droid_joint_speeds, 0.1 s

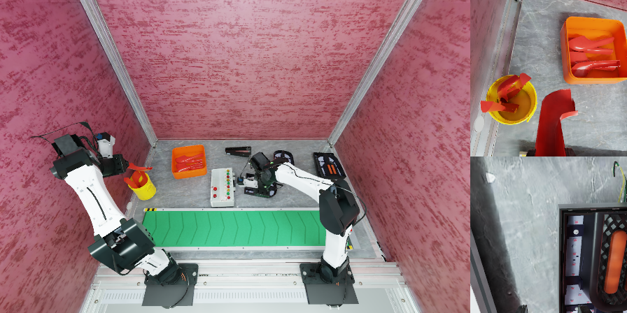R joints 37 111 87 -54 -3 -46, 326 -52 89, 13 15 -98, 98 -14 11, 32. L joints 41 88 101 -72 28 22, 315 477 317, 65 -5 -75, 14 -97 18, 18. Camera -120 67 892, 64 -1 -77, -1 -100 1

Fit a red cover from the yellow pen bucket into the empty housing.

[0.06, -0.48, -0.63, 1.10, -0.49, 0.16, 0.66, -0.48, 0.24, -0.08, -0.11, 0.25, -1.13, 1.00]
